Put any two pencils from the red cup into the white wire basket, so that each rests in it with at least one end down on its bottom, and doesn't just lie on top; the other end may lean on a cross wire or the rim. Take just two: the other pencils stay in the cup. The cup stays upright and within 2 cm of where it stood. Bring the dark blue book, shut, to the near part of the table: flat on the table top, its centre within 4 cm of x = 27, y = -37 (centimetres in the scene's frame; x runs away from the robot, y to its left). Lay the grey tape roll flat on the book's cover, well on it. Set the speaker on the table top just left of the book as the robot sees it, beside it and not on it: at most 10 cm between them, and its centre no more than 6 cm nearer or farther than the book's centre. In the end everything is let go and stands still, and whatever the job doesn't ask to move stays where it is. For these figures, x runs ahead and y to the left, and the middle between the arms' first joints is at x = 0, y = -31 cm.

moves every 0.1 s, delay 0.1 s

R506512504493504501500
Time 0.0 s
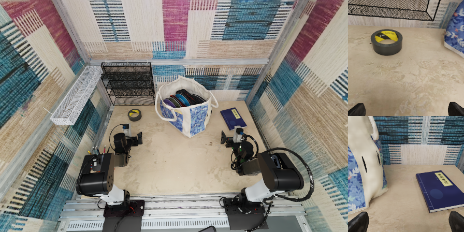C550 R588688378494511599600498506097 L435699384510540591599488495097

R511524509487508502500
R517527522483512503500
R521524533482515504500
R519519531484514503500
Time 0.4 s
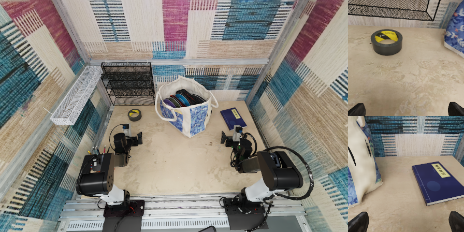C550 R591693382500521598600499500097 L435699384510540591599488495097

R519519531483514504500
R520522531482515504500
R519520530484514504500
R519519531484515504500
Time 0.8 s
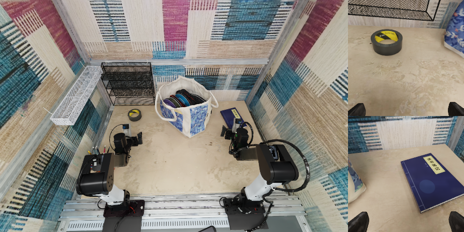C550 R596697394511534593599501488097 L435699384510540591599488495097

R520519531483515504500
R519516529485514503500
R520515529485515503495
R521517529484516503495
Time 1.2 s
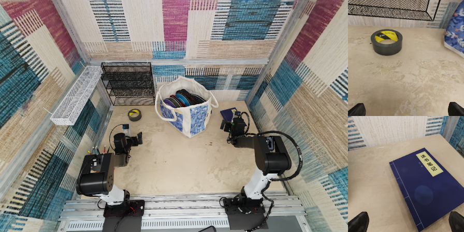C550 R600700405520546586597502477096 L435699384510540591599488495097

R519516524486514503500
R520516524486514503500
R522517524484515503500
R522515530485515503500
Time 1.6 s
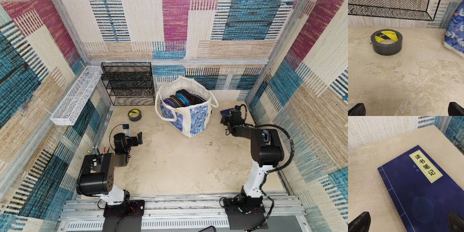C550 R604703416528556578594501466093 L435699384510540591599488495097

R521513526486514502500
R517513514488512502500
R515512509490510501500
R512509507492508501500
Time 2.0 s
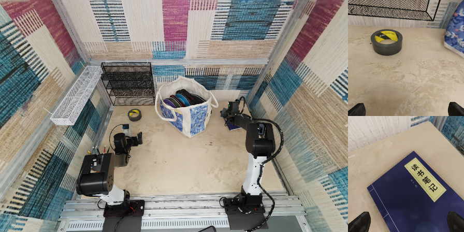C550 R608704427534564569590499457093 L435699384510540591599488495097

R511505509495507501500
R511503508496506500500
R510502507497505500500
R510502504498505500500
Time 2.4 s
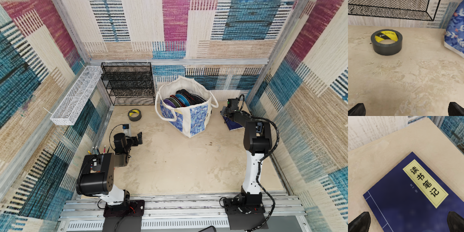C550 R609705430535567565589498454093 L435699384510540591599488495097

R509502504499504500500
R509500505500504500500
R508499508501504500500
R508498508501504500500
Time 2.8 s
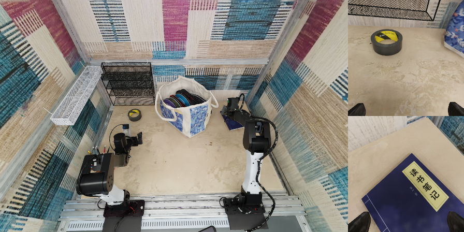C550 R610705432536568564588498453093 L435699384510540591599488495097

R507499506500504499500
R507500503500504499500
R507501501500504499500
R506501501500503500500
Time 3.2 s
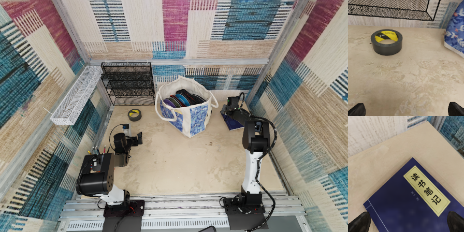C550 R610705433536567564588499452093 L435699384510540591599488495097

R506501501500503500500
R506501501500503500500
R506501501500503500500
R506502501500503500500
R506501501500503500500
R506501501
R505500501
R505500501
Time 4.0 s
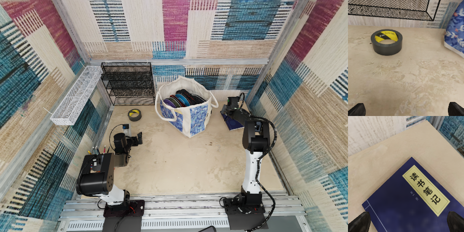C550 R610705433537568564587499451093 L435699384510540591599488495097

R505500501
R505500501
R505500501
R505500501
R504500501
R503500501
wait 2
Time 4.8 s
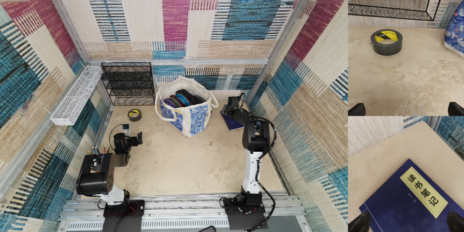C550 R612705434538567564586499450093 L435699384510540591599488495097

hold
hold
R502504505499499500500
R506508509498498499500
R513513520497498499500
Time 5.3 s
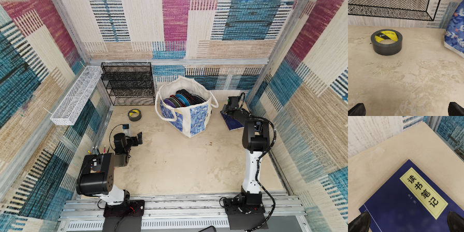C550 R612705435538567564586499449093 L435699384510540591599488495097

R518518526497498499500
R515516523497498500500
R513517523498497500500
R511516526499496500500
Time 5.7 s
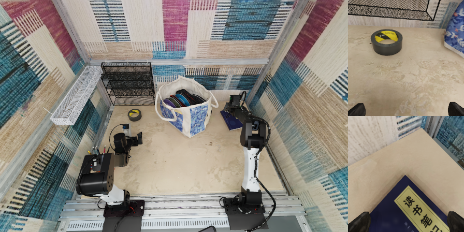C550 R619710443541567562585498447093 L435699384510540591599488495097

R506511524501496500500
R505518519500496500500
R504524514499496500500
R501522512499496500500
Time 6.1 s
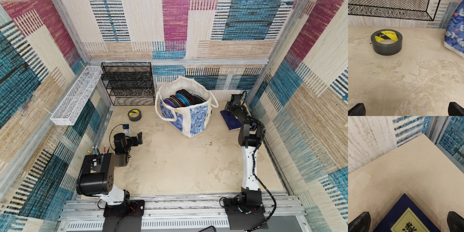C550 R624714450541565564585499447093 L435699384510540591599488495097

R499520507498496501500
R497511503498496501500
R496507502498496500500
R496508498498498501500
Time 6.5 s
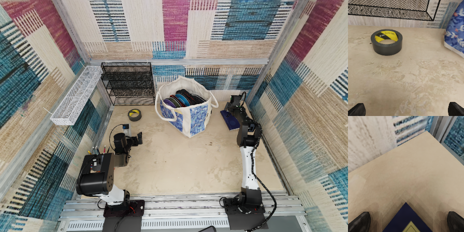C550 R625718453541565564585499447093 L435699384510540591599488495097

R495509495497499502500
R494513486495500503500
R492518478492502505500
R489521464487504507500
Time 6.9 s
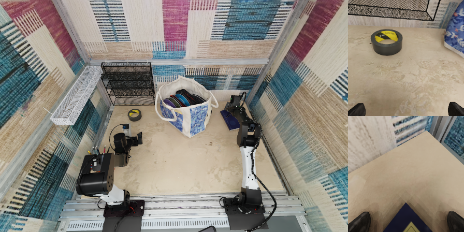C550 R625718452541565564584500446093 L435699384510540591599488495097

R486524451482506509500
R483523443479507511500
R482522438477508512500
R482521436476508512500
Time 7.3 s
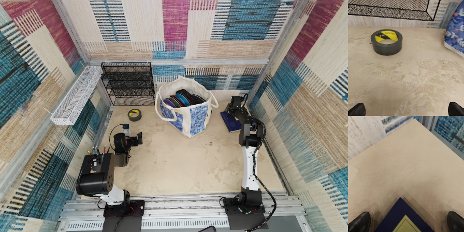C550 R624718445541570559580503440093 L435699384510540591599488495097

R480519435476508512500
R480518443479505510500
R480515452481502508500
R482517465482497506500
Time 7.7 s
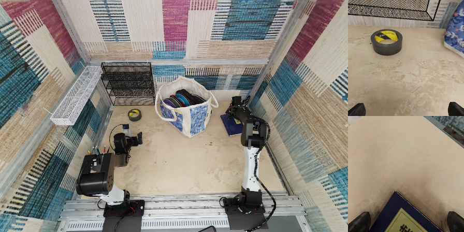C550 R623718434540578548574504433093 L435699384510540591599488495097

R484518474482493504500
R486516484484491503500
R488516492486490503500
R491517499489491502500
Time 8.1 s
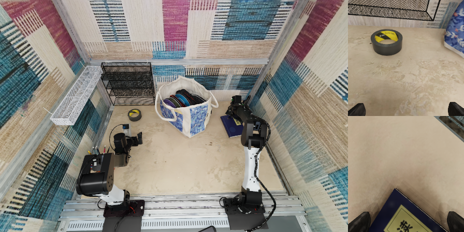C550 R621717432537583542575501433093 L435699384510540591599488495097

R492515500492491502500
R491512498493493502500
R490510500495494502500
R491509502497495502500
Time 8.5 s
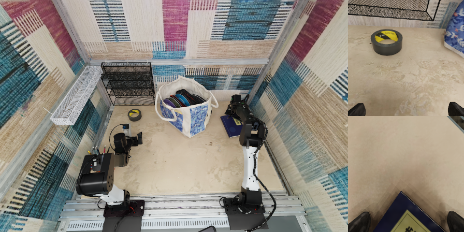C550 R621719433536584540577498437093 L435699384510540591599488495097

R492508504498495502500
R493507504498495502500
R494506505498495502500
R494506501498496502500
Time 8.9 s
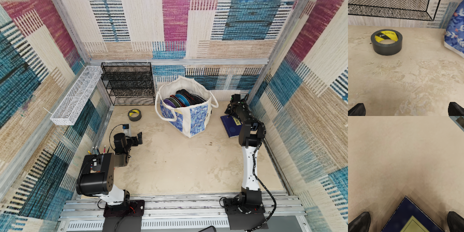C550 R621719436535584542578499438093 L435699384510540591599488495097

R494506499497496502500
R494506497497496502500
R494506497497496501500
R494506497497496501500
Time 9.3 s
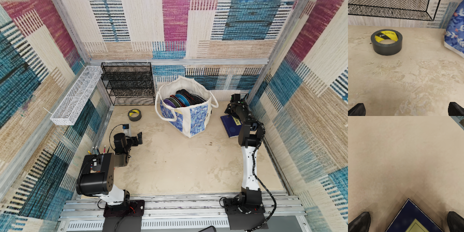C550 R621719436534584542578499438093 L435699384510540591599488495097

R495506497497496501500
R495506497497496501500
R495506497497496501500
R494506497497496501500
R495506497497496501500
R495506497498497502500
R494506497498497502500
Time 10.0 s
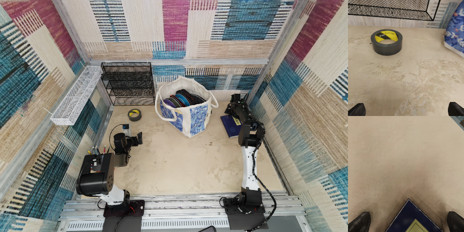C550 R621719436534584542579499438093 L435699384510540591599488495097

R495506497498497502500
R495506497498497501500
R495506497498497501500
R495506497497497501500
R495506496498498501500
R495506496498498502500
R495506496498498502500
R495506496497498501500
R495506496497498501500
R495506496497498501500
R495506496497498501500
R495506496497498501500
R495506496497498501500
R494507492496499503500
R494509488495500504500
R492511478492503506500
R490513468489506508500
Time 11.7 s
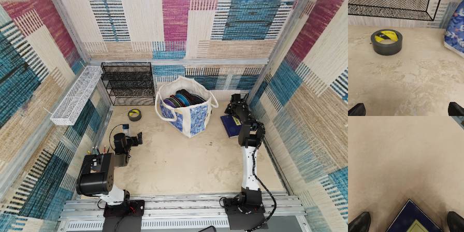C550 R621719437534584542579499439093 L435699384510540591599488495097

R486512456486509511500
R484511446483512514500
R480509438481514516500
R478508436481515517500
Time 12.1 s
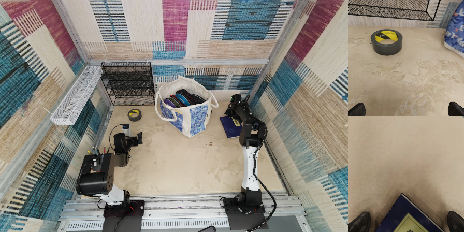C550 R619719430531588536575500434093 L435699384510540591599488495097

R476507435483516517500
R475505435484517516500
R473505436486518514500
R472504438488517512500
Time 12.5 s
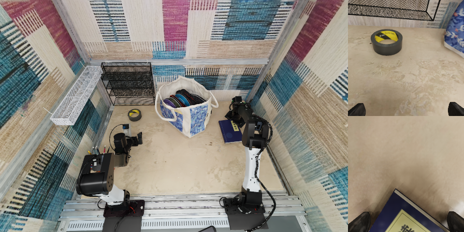C550 R615719416524594524566502425093 L435699384510540591599488495097

R469504441490517510500
R468503444492516509500
R466503447494516507500
R465502449496516506500
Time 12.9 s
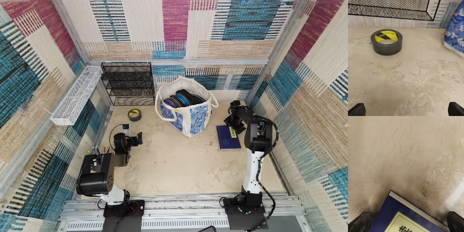C550 R608719402520597514555501417093 L435699384510540591599488495097

R472502462497513505500
R472502465498513504500
R470502464498513504500
R472502466498511504500
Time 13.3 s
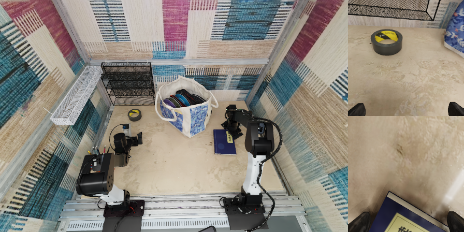C550 R601719392520597511546501411093 L435699384510540591599488495097

R467502463497511504500
R466502462497511504500
R470502466497510504500
R466502465497510504500
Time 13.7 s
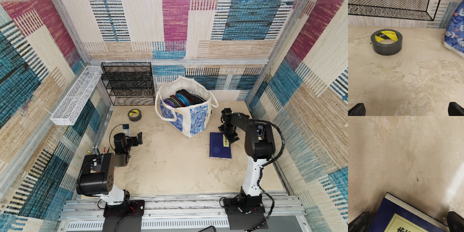C550 R593719384521597510540501408093 L435699384510540591599488495097

R464502464497510504500
R469502468497509504500
R465502466497508504500
R463501466497509504500
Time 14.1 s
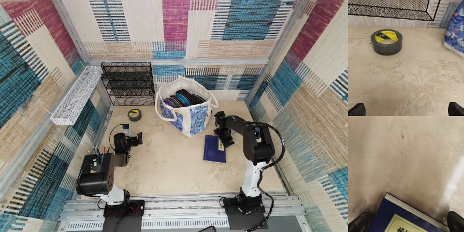C550 R584719377522597508536500407093 L435699384510540591599488495097

R469501469497508504500
R464501469497507504500
R463500468497507504500
R468499471497507504500
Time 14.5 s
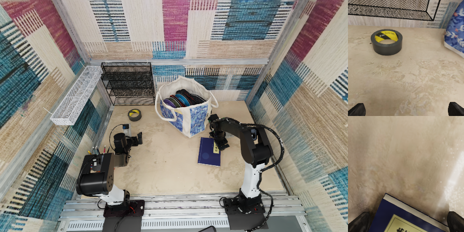C550 R575719372522597508533500406093 L435699384510540591599488495097

R464499470497506504500
R462498471497506504500
R469497474497505503500
R465497475497504503500
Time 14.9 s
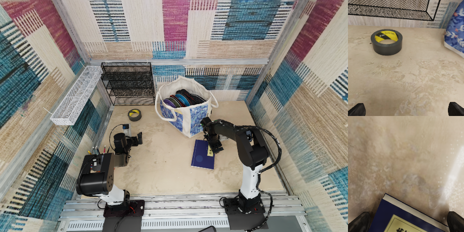C550 R565719367522597507531500405093 L435699384510540591599488495097

R464497477497504503500
R470496481498503502500
R474493479496501500500
R482492478494501498500
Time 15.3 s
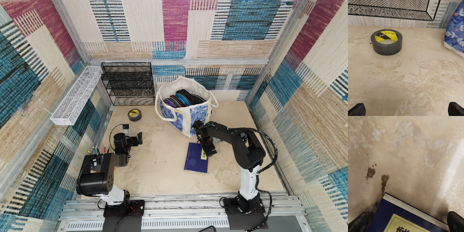C550 R554719362519598506532499405093 L435699384510540591599488495097

R488492480494501497500
R491480491498501499500
R493468501502502502500
R496470504503502502500
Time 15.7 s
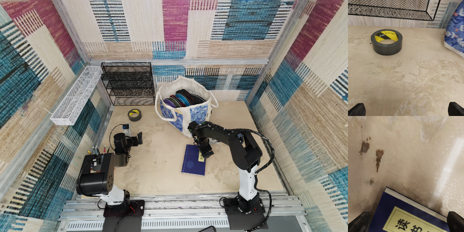C550 R549716359520598503534496406093 L435699384510540591599488495097

R500478501503502501500
R503485496
R503486496
R503486497502502500500
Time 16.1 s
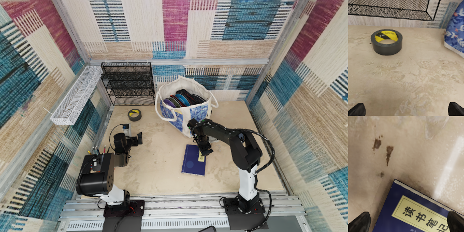C550 R548713360518598503534497406093 L435699384510540591599488495097

R503486498502503500500
R502486498503503501500
R502487499503502501500
R501486499503502501500
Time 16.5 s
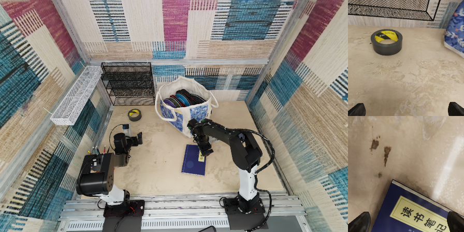C550 R548713360519598503533496406093 L435699384510540591599488495097

R501486499503502501500
R501486499503502501500
R502486499503502501500
R502486499503502501500
R502488499503502500500
R502490499
R502491499
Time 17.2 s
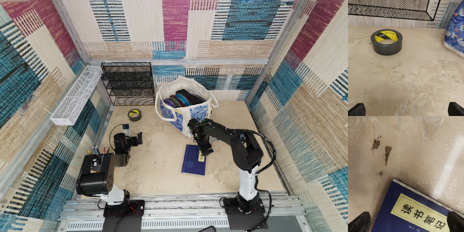C550 R548712360518598503533497406093 L435699384510540591599488495097

R502491500
R502491500
R502491500
R502491500
R502491501
R502491500
R502491500
R501491500
R502492501
R501488493501497500500
R500485486500494500500
R497478473499488500500
R495474462498484500500
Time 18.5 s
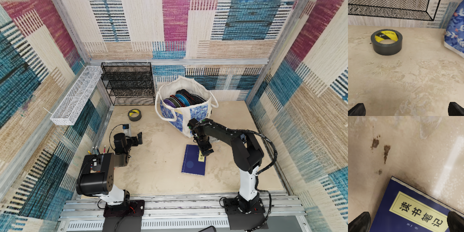C550 R547711358518598504535497406093 L435699384510540591599488495097

R496476462497485500500
R496479460497484500500
R497482459497484500500
R498485460497485499500
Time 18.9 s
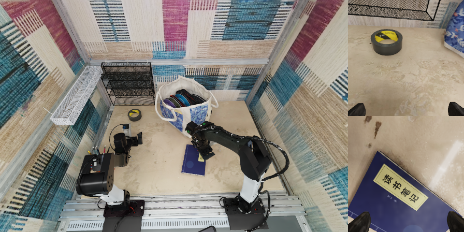C550 R544704348515599505549497413093 L435699384510540591599488495097

R495484458498484500500
R494486457498483500500
R496489460498485500500
R495491459498484501500
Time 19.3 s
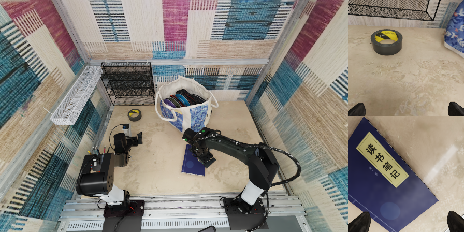C550 R540700336513599506564496423093 L435699384510540591599488495097

R495493459498484501500
R495494460498485501500
R493496459498485501500
R494498458498485500500
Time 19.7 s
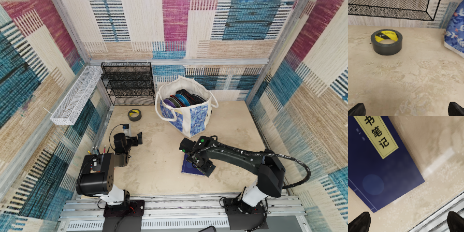C550 R536698324510599506576496435093 L435699384510540591599488495097

R496499460498485500500
R498499458498485500500
R500499458498485501500
R501499461498486501500
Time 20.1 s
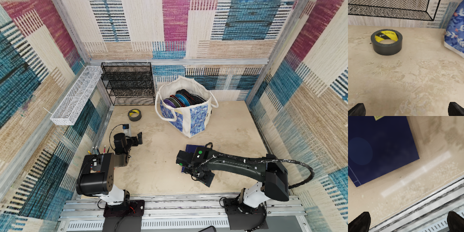C550 R533698311509599506586495450093 L435699384510540591599488495097

R503499460498486501495
R505500459498486501495
R507501462499487500500
R509500461499487501500
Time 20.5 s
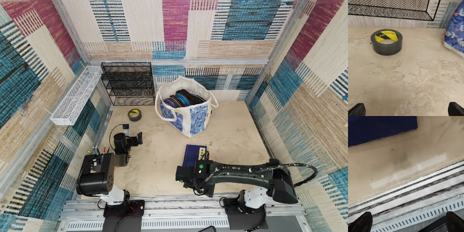C550 R532698297507600505594495467089 L435699384510540591599488495097

R511500461499488501500
R512500463498489501500
R514500463498489501495
R516501463498488501495
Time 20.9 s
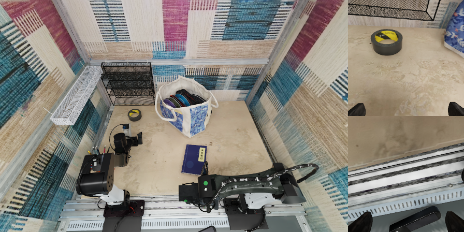C550 R533698284505600504599496484088 L435699384510540591599488495097

R517501464498489501500
R517500463498488502500
R517500463498488502500
R517501465498489502500
